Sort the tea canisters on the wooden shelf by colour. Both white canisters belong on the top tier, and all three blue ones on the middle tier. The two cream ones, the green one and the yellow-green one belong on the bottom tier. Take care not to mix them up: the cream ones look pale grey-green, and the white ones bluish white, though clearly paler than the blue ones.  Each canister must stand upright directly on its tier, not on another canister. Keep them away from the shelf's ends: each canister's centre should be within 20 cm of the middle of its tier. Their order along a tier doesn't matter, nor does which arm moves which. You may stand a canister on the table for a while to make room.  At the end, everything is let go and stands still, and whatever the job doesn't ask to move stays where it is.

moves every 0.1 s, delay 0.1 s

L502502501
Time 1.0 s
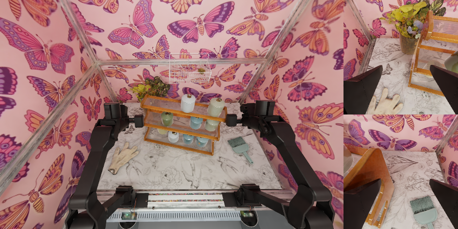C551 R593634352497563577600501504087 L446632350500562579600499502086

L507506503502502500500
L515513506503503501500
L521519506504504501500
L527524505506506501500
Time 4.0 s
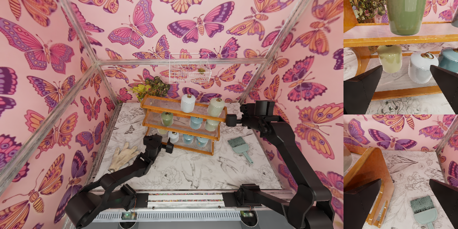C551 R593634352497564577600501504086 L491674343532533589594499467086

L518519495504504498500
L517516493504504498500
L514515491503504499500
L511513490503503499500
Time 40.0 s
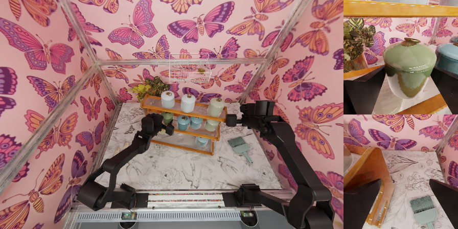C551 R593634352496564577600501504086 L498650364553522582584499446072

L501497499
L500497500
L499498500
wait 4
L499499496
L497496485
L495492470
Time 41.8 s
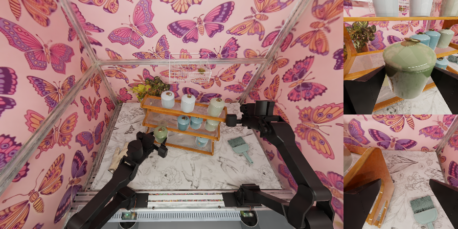C551 R593634352496564577600501504086 L489649330554521582584499445072

hold
hold
hold
hold
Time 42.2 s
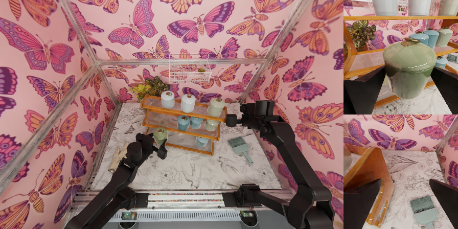C551 R593634352496564577600501504086 L489649330553521582584499446072

hold
L501501501
L504507504499499500490
L509514507
L514520509499497500490
L517525508499497500490
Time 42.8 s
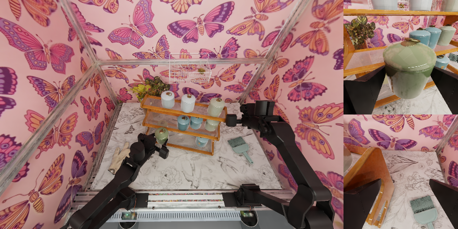C551 R593634352496564577600501504086 L491653332552522582585499447072

L518529506499496500490
L517531503500496500490
L516531499500496500490
L513529496500496500490
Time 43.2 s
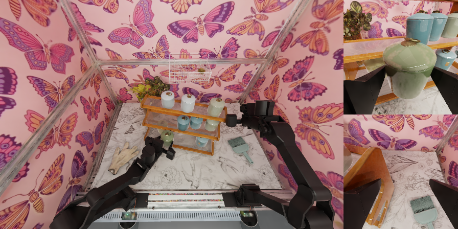C551 R593634352496564577600501504086 L498665334548523585587499451072

L510527493500497500490
L507522492500497499490
L504516493
L502509496
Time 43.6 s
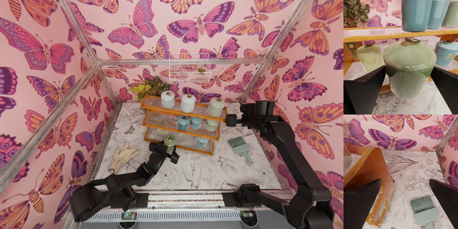C551 R593634352496564577600501504086 L502674331544522587589499455072

L500504499
hold
hold
hold
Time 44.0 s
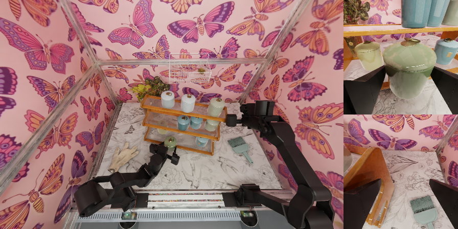C551 R593634352496564577600501504086 L502676330544522587589498455072

hold
L502502504500499500490
L503504509
L505504513500498500490
L505504513
L505504512500498500490
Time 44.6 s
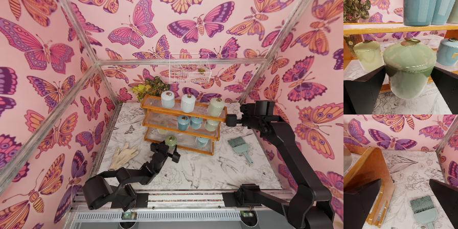C551 R593634352496564577600501504086 L503678334542523588590499457072

L504505513
L505506513500498500490
L505504513501498500490
L505503512501498500490
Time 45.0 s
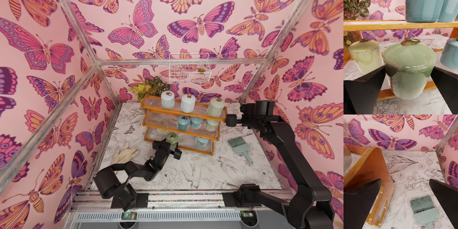C551 R593634352496564577600501504086 L505680339540523589591498459072

L504504512
L502502508
L502503507500498500490
L504503508
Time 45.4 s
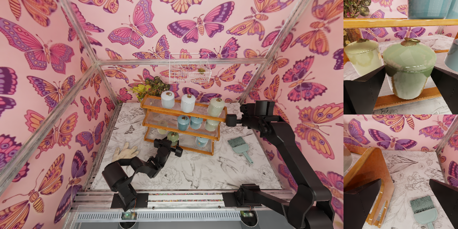C551 R593634352496564577600501504086 L506681343538522590592499461072

L504503508
L502503508500499500490
L502503507
L502502507
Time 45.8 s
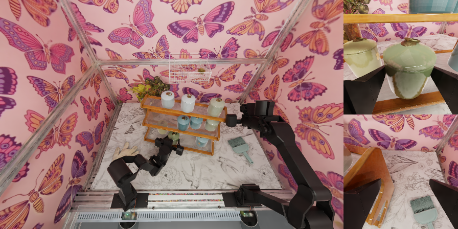C551 R593634352496564577600501504086 L507683346536522590593499463072

L502503506500499500490
L502501503
L502501502
L501502503
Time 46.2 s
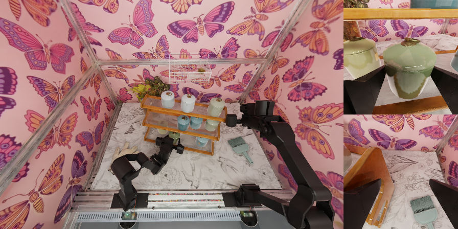C551 R593634352496564577600501504086 L508684348536522591593499464072

L501503504
L501502505500499500490
L502501504
L502501504
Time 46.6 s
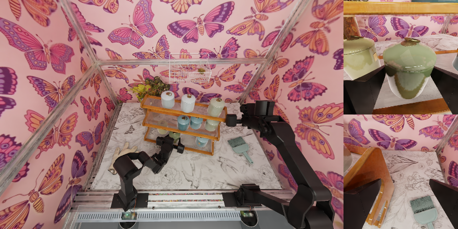C551 R593634352496564577600501504086 L509684349535522591593499464072

L500503502
L501504501
L501504501
L501504501
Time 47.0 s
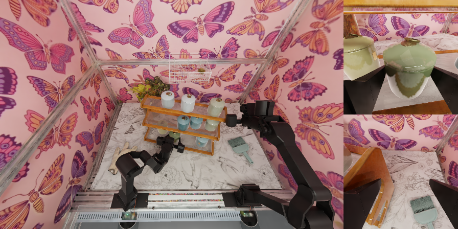C551 R593634352496564577600501504086 L509686350535522591593499464072

L500505500
L500503500
hold
hold
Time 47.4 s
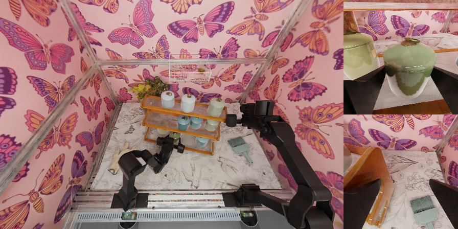C551 R593634352496564577600501504086 L509687350535522591593499464072

hold
hold
L500501500500499500515
L500500500500499500515
L500500500500500500513
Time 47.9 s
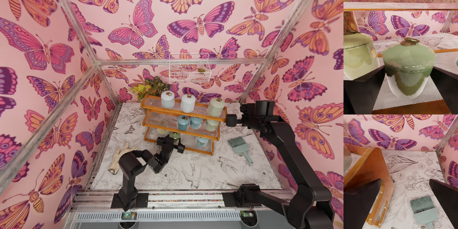C551 R593634352496564577600501504086 L509687350535522591594499465081

hold
hold
hold
hold
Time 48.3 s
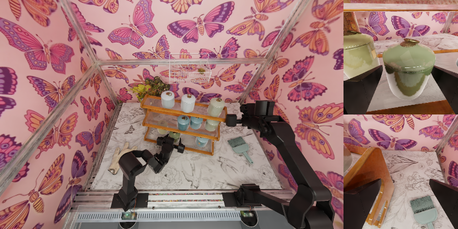C551 R593634352496564577600501504086 L509687351534522591594499465086

hold
L498495493500501500500
L497490485500502500500
L495484475500504500500
L493480470500505500500
L491476465500506501500
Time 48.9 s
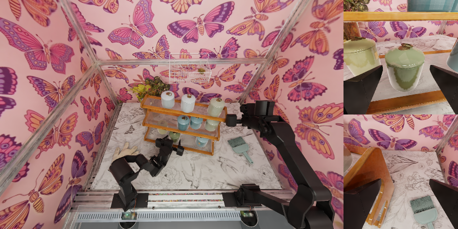C551 R593634352496564577600501504086 L507682344538521590592499462086

L491474461500507501500
L492479466500506500500
L493482472500505500500
L496490486
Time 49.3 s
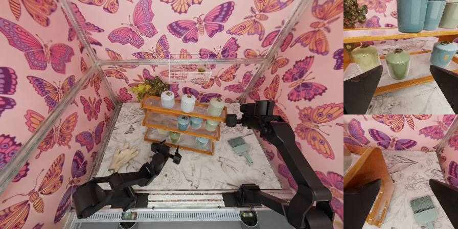C551 R593634352496564577600501504086 L504672330546521586589499454086

L499497496
hold
hold
hold
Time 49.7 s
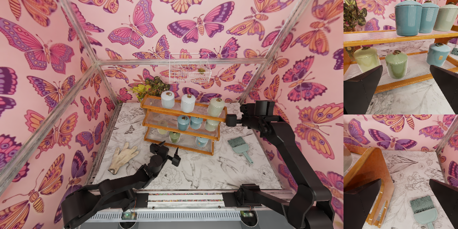C551 R593634352496564577600501504086 L504670327547521586588499452086

L503500500
L510499503500501500500
L522497506501503499500
L533498508501505499500
L541501508502506499500
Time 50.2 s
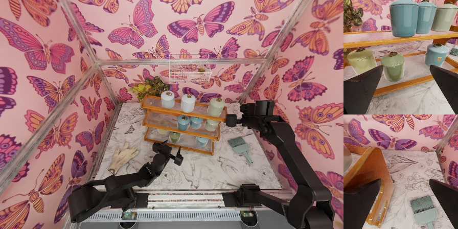C551 R593634352496564577600501504086 L510670329549521585587499450086

L546505508502506499500
L549510506502506498500
L550514505502507498500
L548519502502507498500
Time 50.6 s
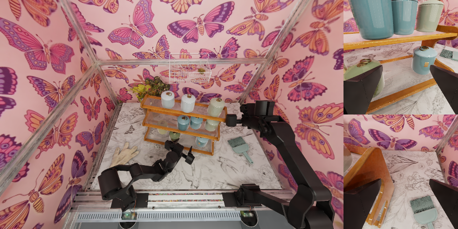C551 R593634352496564577600501504086 L528674331557518580582499443086

L543521500502506499500
L537519498502505499500
L527516497502504499500
L515512498
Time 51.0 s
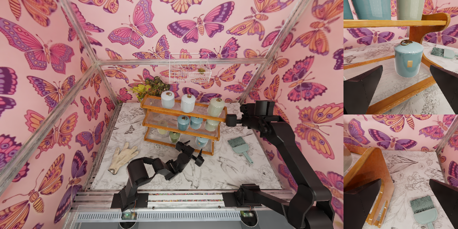C551 R593634352496564577600501504086 L544682331563516576577499436086

L506504499
L502501500
hold
hold
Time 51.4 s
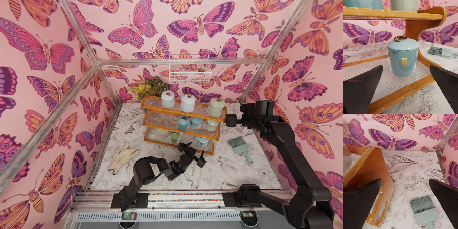C551 R593634352496564577600501504086 L547684330564515575576499435086

hold
L503501504
L506502508500498500500
L507502511
L508502511499498500500
L508503511
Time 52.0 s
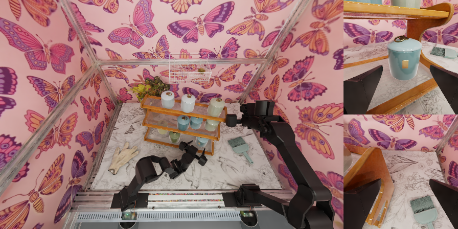C551 R593634352496564577600501504086 L549685333563515577578499437086

L507503511500498500500
L505502506
L505500506
L505501507499499500500
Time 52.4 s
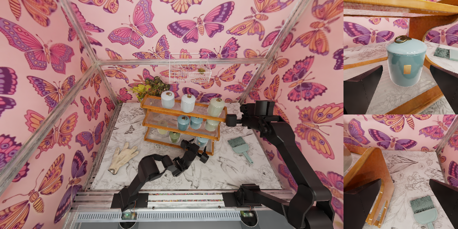C551 R593634352496564577600501504086 L552686337561515578579499438086

L506500507
L505500506
L505500506500499500500
L505500506
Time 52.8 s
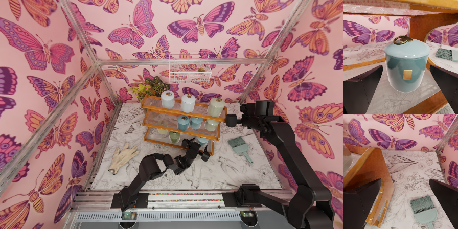C551 R593634352496564577600501504086 L554686340560516578579498439086

L503500505
L503500504
L504499504500499500500
L504500504
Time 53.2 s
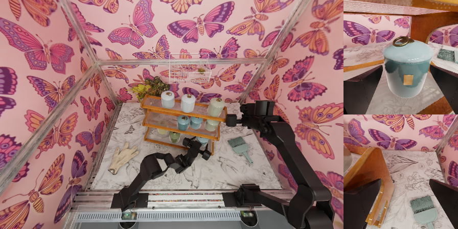C551 R593634352496564577600501504086 L555686341560516579580498440086

L503499504
L502500504
L502499502500500500475
L500501501500500501475
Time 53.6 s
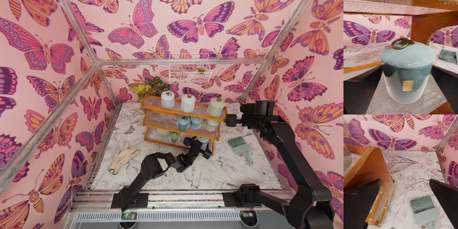C551 R593634352496564577600501504086 L556686343559516579581499441081

L500500500500500500485
L500501500499500500487
L500500500500500500487
L500500500500500501487
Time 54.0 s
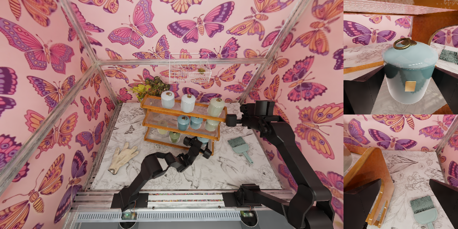C551 R593634352496564577600501504086 L556686343558516580581499441075

L501496499
L501491500500500499490
L500491500
L500489501
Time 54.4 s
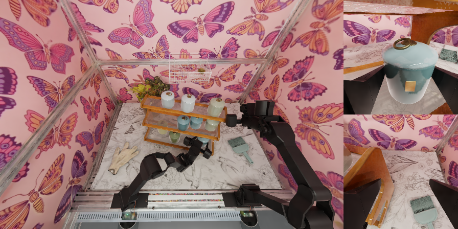C551 R593634352496564577600501504086 L556685343559517579581499441074

L500493501
L500497500
L500497500
L500497501
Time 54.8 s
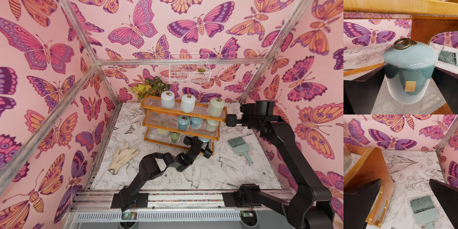C551 R593634352496564577600501504086 L556684343559517579580499441074

L500497501
L500497501
L500498501
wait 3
L496500496
L493499491500502500490
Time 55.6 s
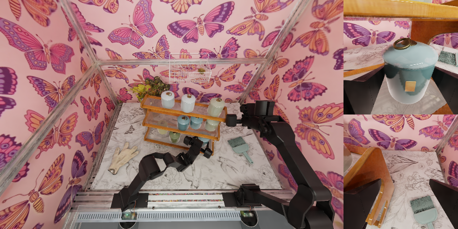C551 R593634352496564577600501504086 L556683343559517579580499441074

L492500489
L492500488500502501490
L491499488
L491500488500501500490
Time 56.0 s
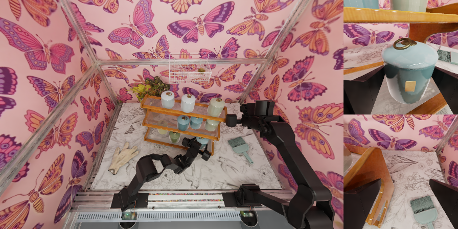C551 R593634352496564577600501504086 L553683338561517578579499439074

L491500489
L491500489500501500490
L491500489
L490500489500502500490
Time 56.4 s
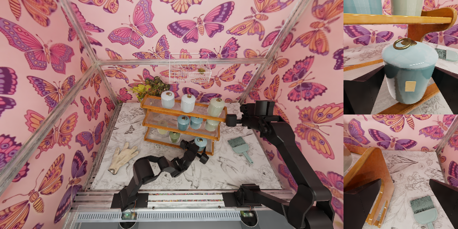C551 R593634352496564577600501504086 L550682334562517577578499437074

L490499490
L489498491
L489498491
L489497491
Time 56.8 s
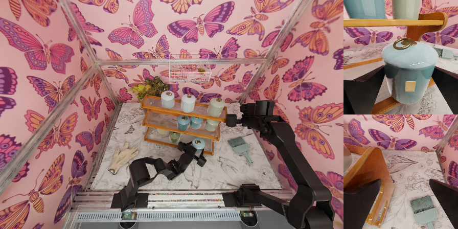C551 R593634352496564577600501504086 L546681330563516576577498436074

L489496492
L488496493500501501490
L488496493
L488496494
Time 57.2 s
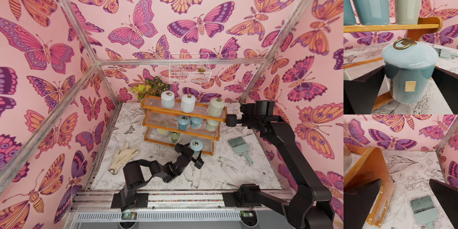C551 R593634352496564577600501504086 L541679327563516576577498436074

L488495495
L488493495
L480487494
L471481493500499500490
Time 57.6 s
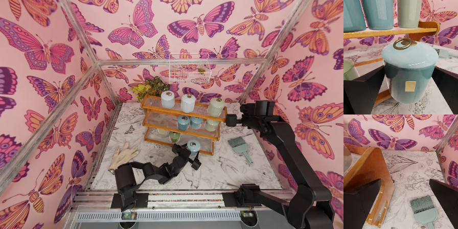C551 R593634352496564577600501504086 L536676325564516575577498436074

L462473497500497500490
L459467500501497501490
L457465506501497501490
L458465510500497501490
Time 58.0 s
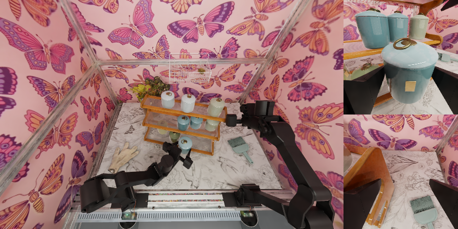C551 R593634352496564577600501504086 L522664324561516578579499438074

L463467515500496500490
L467471518500496500490
L477481515
L486488510500499500490
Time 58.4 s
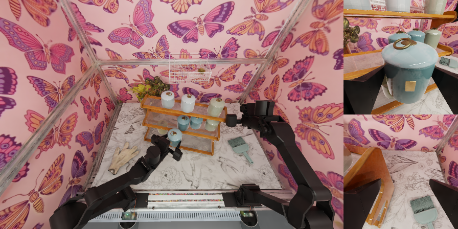C551 R593634352496564577600501504086 L508652330557516581582498442074

L491494508
L491493510501498501490
L491494511
L493495510
